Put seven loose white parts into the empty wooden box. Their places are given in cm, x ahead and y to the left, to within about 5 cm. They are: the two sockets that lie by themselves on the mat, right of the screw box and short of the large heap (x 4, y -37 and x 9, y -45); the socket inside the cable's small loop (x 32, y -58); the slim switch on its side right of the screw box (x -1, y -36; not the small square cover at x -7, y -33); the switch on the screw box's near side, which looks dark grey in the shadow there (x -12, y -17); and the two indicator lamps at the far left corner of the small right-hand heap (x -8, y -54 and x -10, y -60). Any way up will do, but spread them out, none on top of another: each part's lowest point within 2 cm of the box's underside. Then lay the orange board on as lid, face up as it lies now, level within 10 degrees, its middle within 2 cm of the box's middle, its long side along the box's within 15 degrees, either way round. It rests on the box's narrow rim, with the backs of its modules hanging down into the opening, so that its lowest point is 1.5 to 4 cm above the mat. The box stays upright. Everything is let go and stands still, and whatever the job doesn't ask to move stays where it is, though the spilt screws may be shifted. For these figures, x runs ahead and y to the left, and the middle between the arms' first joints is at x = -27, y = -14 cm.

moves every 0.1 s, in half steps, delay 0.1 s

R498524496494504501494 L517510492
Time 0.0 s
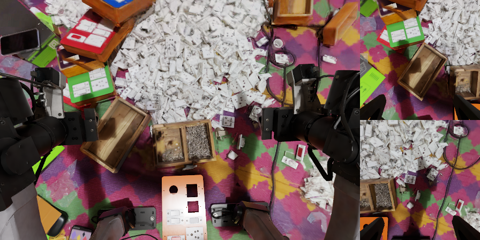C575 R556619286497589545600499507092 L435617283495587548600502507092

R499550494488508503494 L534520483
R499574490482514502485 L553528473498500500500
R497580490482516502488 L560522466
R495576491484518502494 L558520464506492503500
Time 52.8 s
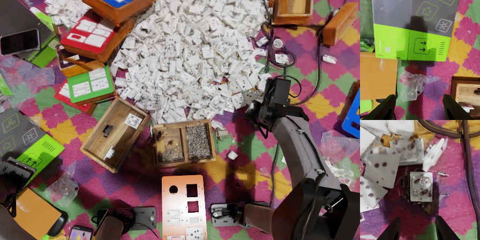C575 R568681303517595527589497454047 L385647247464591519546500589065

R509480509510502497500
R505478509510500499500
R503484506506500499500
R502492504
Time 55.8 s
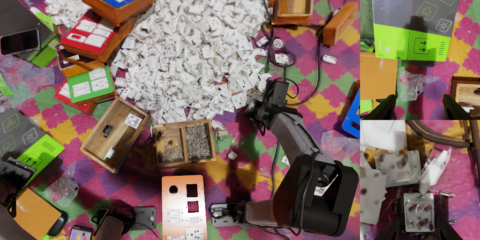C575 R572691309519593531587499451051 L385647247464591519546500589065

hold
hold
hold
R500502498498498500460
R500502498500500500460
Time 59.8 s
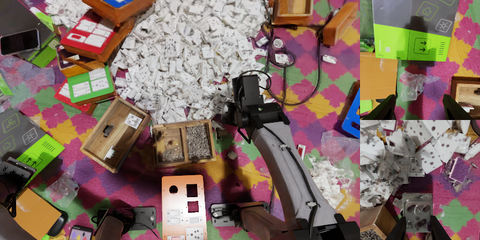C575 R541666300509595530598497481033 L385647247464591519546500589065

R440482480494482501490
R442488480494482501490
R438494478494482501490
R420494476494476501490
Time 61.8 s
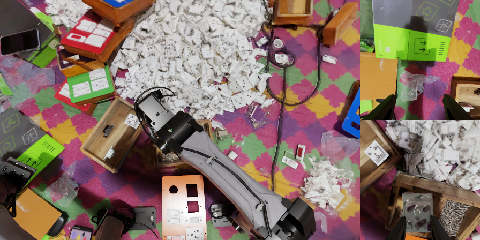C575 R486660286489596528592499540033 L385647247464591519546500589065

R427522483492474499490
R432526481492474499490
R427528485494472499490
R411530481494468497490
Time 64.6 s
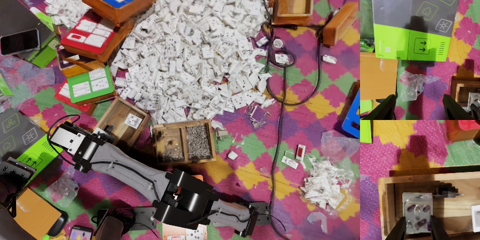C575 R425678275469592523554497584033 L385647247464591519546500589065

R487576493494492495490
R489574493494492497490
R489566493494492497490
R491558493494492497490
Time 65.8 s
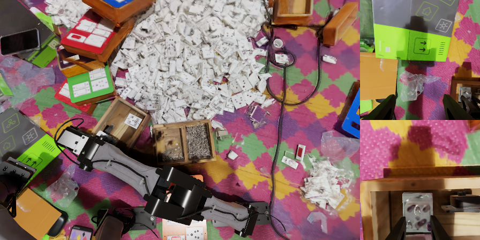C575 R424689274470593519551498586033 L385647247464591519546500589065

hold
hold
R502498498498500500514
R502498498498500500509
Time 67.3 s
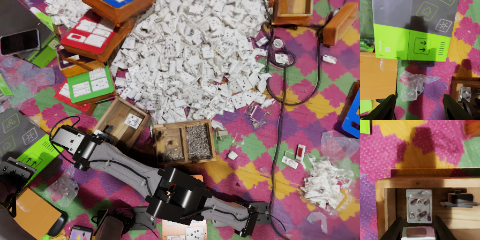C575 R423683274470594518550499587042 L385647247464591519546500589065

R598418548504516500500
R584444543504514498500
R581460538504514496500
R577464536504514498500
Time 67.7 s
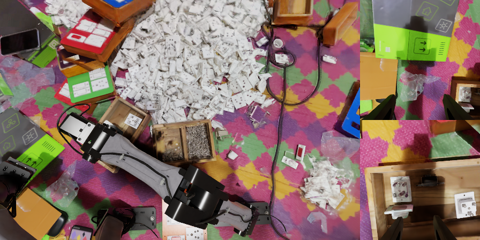C575 R434674280471594520556499583042 L385647247464591519546500589065

R588460541506514501500
R570450543510514505500
R565444551513514507500
R563444553513514507500
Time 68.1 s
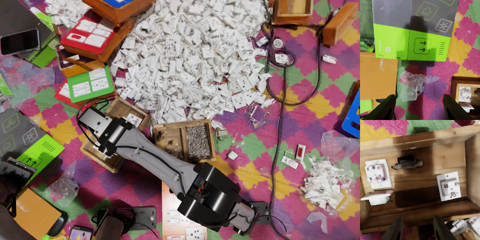C575 R447674283477595520562499579042 L385647247464591519546500589065

R577450552514514505500
R563454549514512505500
R567452549514514505500
R567452549516512506500
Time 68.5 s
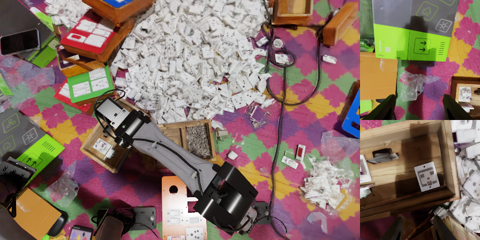C575 R457673289478595522567498574042 L385647247464591519546500589065

R581454552514514505500
R566456547514512505500
R565456549516512506500
R568458545516512504500
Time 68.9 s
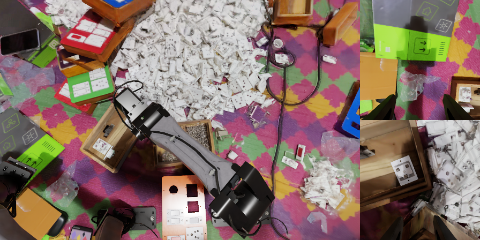C575 R468671294480595525572497569042 L385647247464591519546500589065

R582460548514514503500
R568458545514512503500
R570460547516512504500
R570462543516512504500
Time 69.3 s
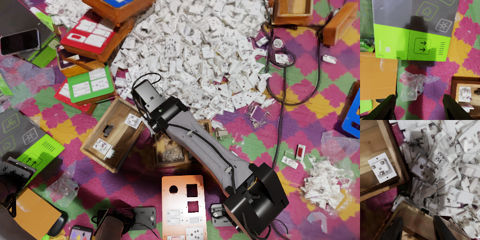C575 R478670300482594528577496563042 L385647247464591519546500589065

R582466546516514504500
R568464543514512503500
R568462543516510504500
R568464543516510504500
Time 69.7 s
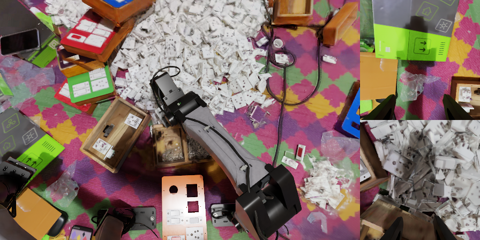C575 R489670305484594530582495557042 L385647247464591519546500589065

R582466544516512504500
R568466541514510503500
R566466539514510503500
R566466539514508503500
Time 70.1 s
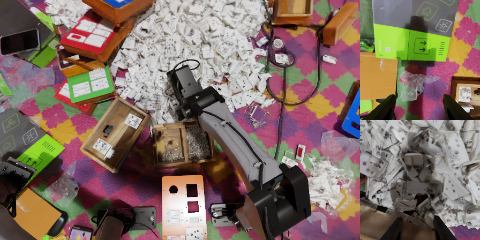C575 R501670311487593533586493551042 L385647247464591519546500589065

R578466542516512504500
R565466537514510503500
R563466536516508506500
R562466538516508506500
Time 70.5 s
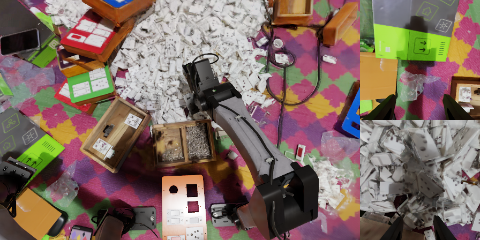C575 R512670316490593536589492544042 L385647247464591519546500589065

R576466544516510506500
R565466537516508504500
R563466536516508504500
R564468539516508504500
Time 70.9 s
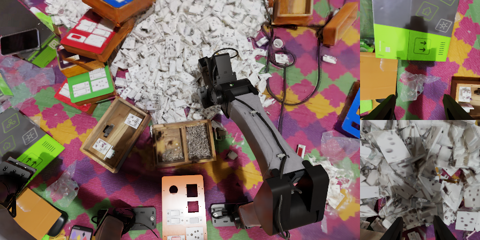C575 R523669321492592539592492538042 L385647247464591519546500589065

R576470544516510506500
R564470539514508503500
R562472542514508503500
R562474546514508503500
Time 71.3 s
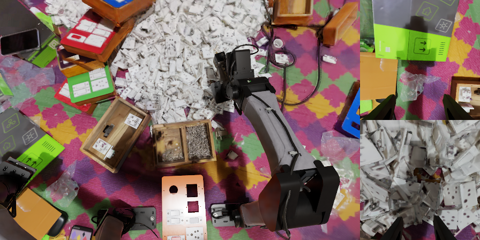C575 R534669325494591541595492531042 L385647247464591519546500589065

R573476556516510504500
R565478555516508504500
R565482555514508501500
R565484557514508503500
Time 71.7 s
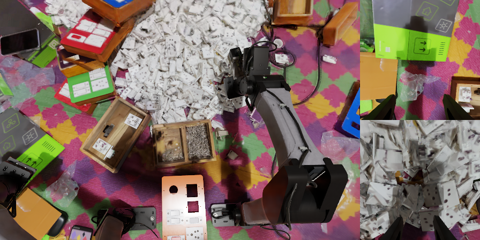C575 R544668329496590544597493525042 L385647247464591519546500589065

R576484564516510504500
R567484553516508502500
R567486553516508502500
R567488555516508502500
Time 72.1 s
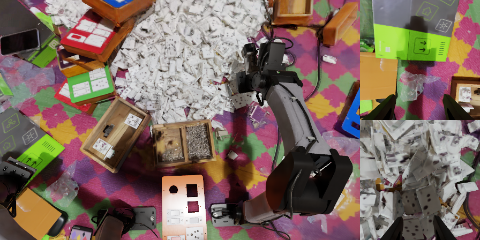C575 R554670334498589546598493518042 L385647247464591519546500589065

R578490564518510504500
R569488555516508502500
R569488553516508502505
R569488555516508502505
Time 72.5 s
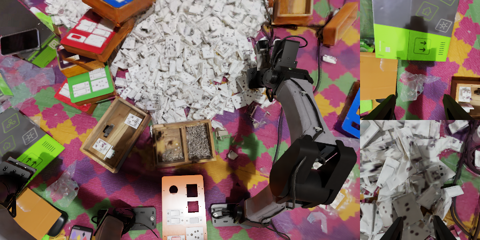C575 R565672339499588548599494512043 L385647247464591519546500589065

R580490562518510502500
R571492551516508502500
R573492552516508502500
R573492554516508502500
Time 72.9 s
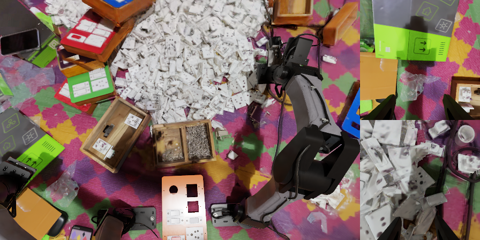C575 R575674344501586551600496505046 L385647247464591519546500589065

R584492563518510502500
R571490551516508502500
R574492548516510502505
R568492545516508502505
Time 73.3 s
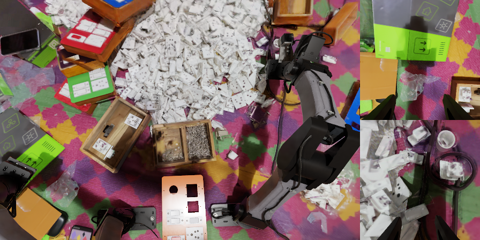C575 R585677350503585553600497499047 L385647247464591519546500589065

R569490549516508502500
R566492545514508501500
R556490538512508501500
R545490531512506501500
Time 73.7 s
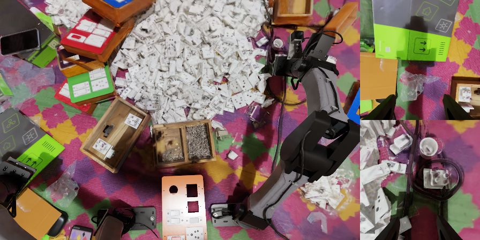C575 R594678355505583556600498495051 L385647247464591519546500589065

R538490526510506501500
R536490526510506501500
R536488526510506501500
R536488522510506503500
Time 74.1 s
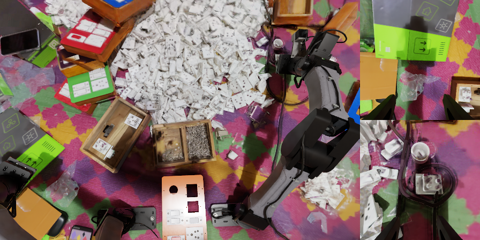C575 R597679357506582557600498493051 L385647247464591519546500589065

R534490520510506503500
R534490520510506503500
R530492519508506503500
R524490517508506503500
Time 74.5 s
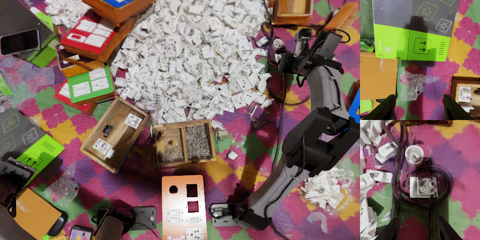C575 R600679358506581558600498492051 L385647247464591519546500589065

R521488514508504503500
R517488512506504503500
R517488512506504503500
R519488510506504503500
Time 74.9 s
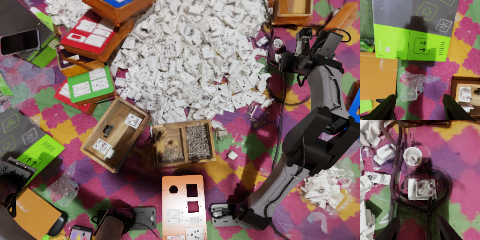C575 R601679359506581559600498492051 L385647247464591519546500589065

R516492506504504502500
R510498501
hold
R498502502
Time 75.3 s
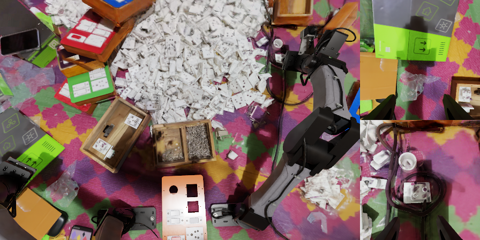C575 R603678360507579560599499490051 L385647247464591519546500589065

R496500504
R498498502
R498498502
hold
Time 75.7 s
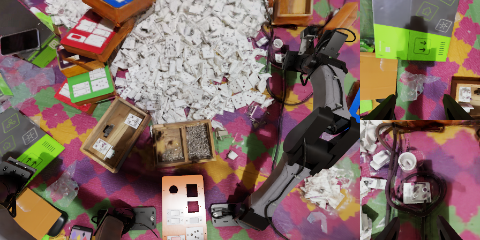C575 R603678360507579560599499490051 L385647247464591519546500589065

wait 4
R497516512500496500500
R498530522
R498532520500494500500
R498536518
R496528520
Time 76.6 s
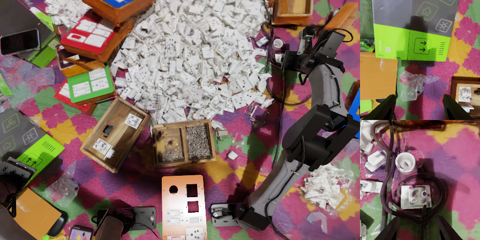C575 R604682362506580560599500490051 L385647247464591519546500589065

R498514522504496498500
R498512522504496496500
R496510522504496496500
R495510526504496496500
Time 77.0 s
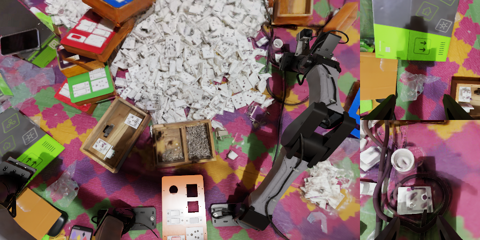C575 R605686364505580559600501490051 L385647247464591519546500589065

R494508521504496496500
R492508519
R492510519
R494512521
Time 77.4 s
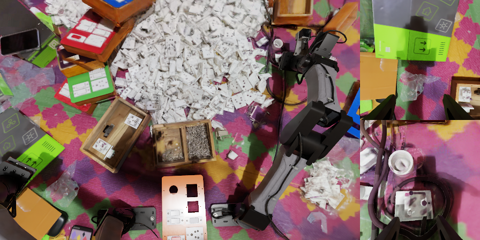C575 R605688366505580559600501490051 L385647247464591519546500589065

R492512519
R492508515
R493502513
R493496513
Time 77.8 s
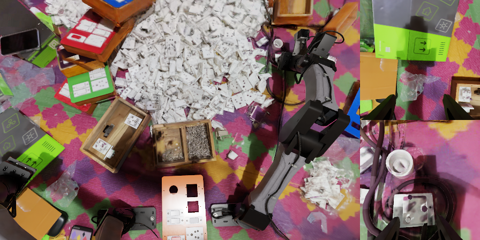C575 R605690367505580559600501491051 L385647247464591519546500589065

R493498511
R493498511
R493500509
R495500508
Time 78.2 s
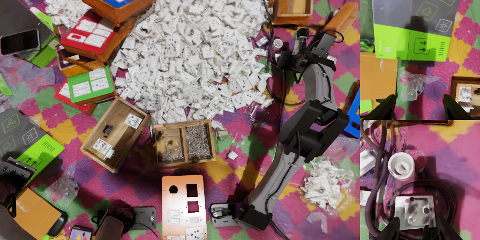C575 R604689368505580560600500491051 L385647247464591519546500589065

hold
hold
R504500498
hold
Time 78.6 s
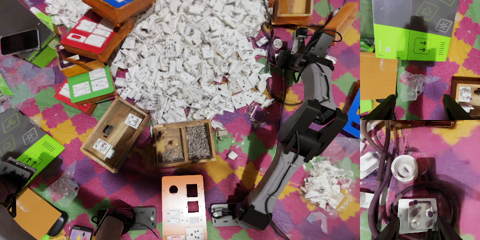C575 R604689369505579561600500492051 L385647247464591519546500589065

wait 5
R502500498498500500460
R502500498498500500460
R502500498498500500468
R500504496498500500469
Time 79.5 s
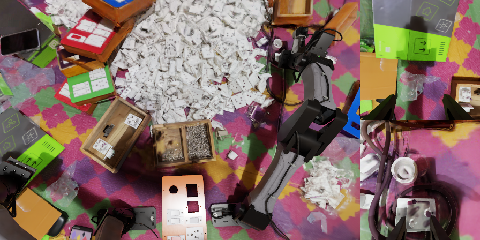C575 R604689369505579562600500492032 L385647247464591519546500589065

R501506494498500500469
R501506494
R499492494
R498478496
R497444488
R498410482
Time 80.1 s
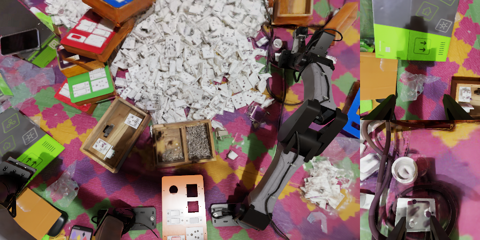C575 R604688369505579561600500492032 L385647247464591519546500589065

R498402478
R498396478
R498400484
R499404492508500497490
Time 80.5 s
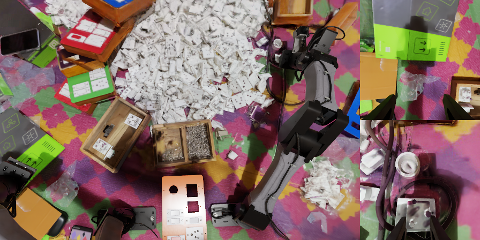C575 R603686366503582557600501493032 L385647247464591519546500589065

R502412496508500497490
R502420496508500497490
R502422498510500497490
R502428496508500497490
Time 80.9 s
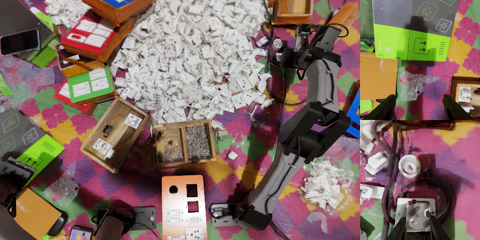C575 R603683366503582557600501493032 L385647247464591519546500589065

R502432498508502497490
R502444498508502497490
R504464500506502499490
R504490500
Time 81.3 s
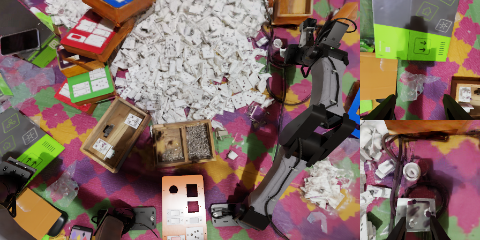C575 R603674366505579560600499493032 L385647247464591519546500589065

R502512498
R502518498
R502518498
R502518498
R502518498
R500518500
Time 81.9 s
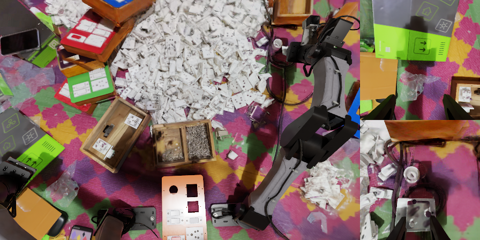C575 R603672366505579562600499493032 L385647247464591519546500589065

R498518500
R498516500
R498516500
R498516500
R498516500
R498516500
R498516500
R498514500
R498514500
R498512500
R498508500
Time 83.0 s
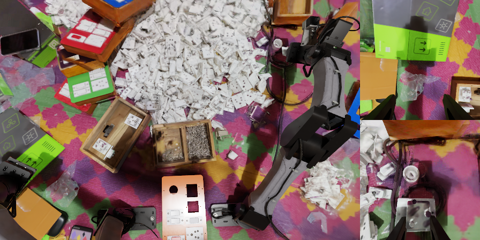C575 R603673366505579561600500492032 L385647247464591519546500589065

hold
hold
hold
R500496502
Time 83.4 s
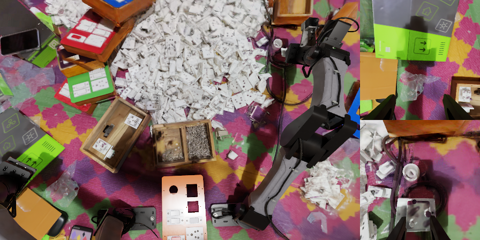C575 R603674366505580560600500492032 L385647247464591519546500589065

R479494494500494498490
R455492485498490498490
R432480475498486498490
R418442478505482494490
R407398489513478489490
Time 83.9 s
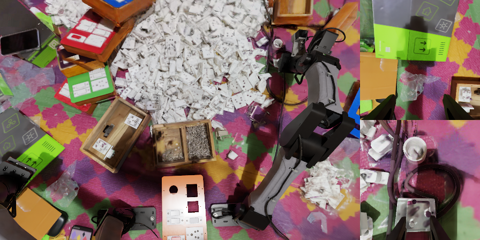C575 R598685360501585552600503493032 L385647247464591519546500589065

R424390498515480489490
R428400497515480489490
R429416487513480491490
R418426474509478491490
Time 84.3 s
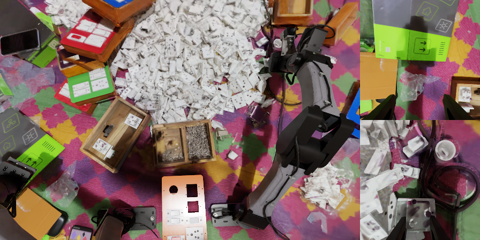C575 R586680357497585553600503501032 L385647247464591519546500589065

R433424485511480491490
R427420487511478491490
R415428481509476493490
R405434470507474495490
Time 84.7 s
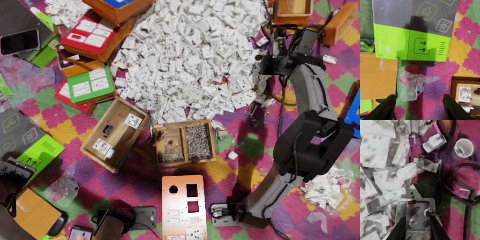C575 R577677354495585553600501507032 L385647247464591519546500589065

R420436476507478495490
R424430476509478495490
R410430471508474499490
R385430464506468501490
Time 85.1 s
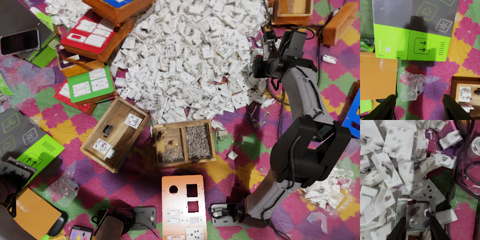C575 R570676350496586551599498511032 L385647247464591519546500589065

R384434470506468503490
R359440466503462508490
R368448469503462512490
R399450462501470506490
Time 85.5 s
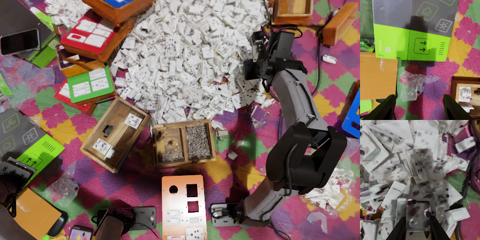C575 R557672348492585552598497520032 L385647247464591519546500589065

R418454458502476504490
R440452462502482500490
R428444461504480500490
R408446457504476500490
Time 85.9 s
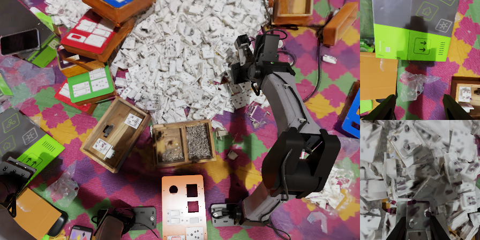C575 R547672344487586550596499528032 L385647247464591519546500589065

R397454449502474502490
R422454458504480502490
R424456458504480502490
R422460456504480502490
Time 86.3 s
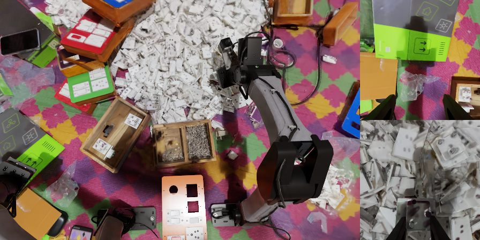C575 R535671340482586548593499538032 L385647247464591519546500589065

R408458453504478504490
R425448464506482505490
R427444468508484505490
R427446464508486505490
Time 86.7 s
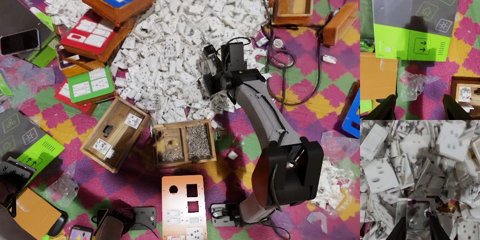C575 R523672335477587544589500546032 L385647247464591519546500589065

R416448457508484505490
R429448463508486505490
R431448467510486505490
R433450469510486505490
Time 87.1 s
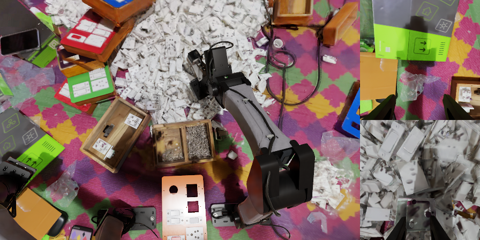C575 R511672330473587541584501554032 L385647247464591519546500589065

R421450464512484505490
R431448471512486505490
R423454468511484507490
R417462465509482507490
